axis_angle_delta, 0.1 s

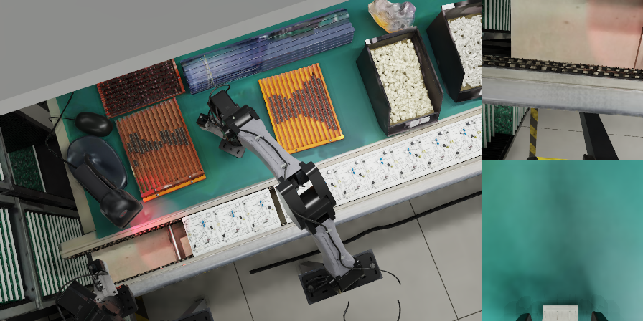R 439 -87 19, 6 5 -100, 72 -69 1, 41. L 142 320 104, 17 2 -99, 9 -100 0, 30. Camera 149 -5 1337, 18 -6 -98, -33 -94 0

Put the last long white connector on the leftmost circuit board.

right position: -0.1 0.0 -0.4; rotation: -0.47 0.89 -0.01 0.7; gripper: 4.2
left position: 0.0 0.0 0.0; rotation: -0.64 0.63 -0.44 0.1
